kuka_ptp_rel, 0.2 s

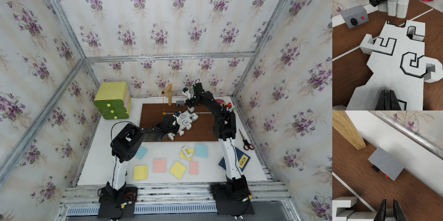R joints 12 145 132 -43 -15 -21, 596 -132 81, 48 37 -80, 61 -79 0, 8. L joints -39 120 68 17 -3 -1, 424 -38 54, 66 -49 -57, -60 -80 0, 7. Camera -124 35 866, 64 0 -77, -2 -100 -2

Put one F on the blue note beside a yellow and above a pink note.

R: PTP_REL {A1 -0.01, A2 0.23, A3 0.31, A4 -0.20, A5 0.04, A6 0.09}
R: GRIP(5.5)
L: GRIP(6.3)
